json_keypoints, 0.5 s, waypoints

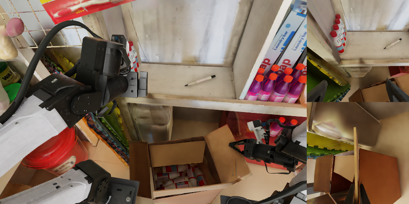R 270 -191 381, 39 78 -49, 21 -59 -78, 7. L 275 172 706, 84 0 -55, -1 -100 -1, 92. Camera -85 1 1038, 63 19 -75, 18 -98 -10
{"right": {"points": [223.0, -284.6, 440.3, 266.9, -183.1, 392.0, 272.6, -199.1, 371.0]}, "left": {"points": [174.2, 172.5, 772.1, 274.1, 116.5, 705.7, 275.0, 228.3, 706.9]}}

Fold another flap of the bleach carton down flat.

{"right": {"points": [208.4, -320.6, 439.3, 265.0, -228.6, 386.1, 267.6, -241.2, 370.8]}, "left": {"points": [174.2, 172.5, 772.2, 274.2, 116.6, 705.8, 275.0, 228.3, 707.1]}}
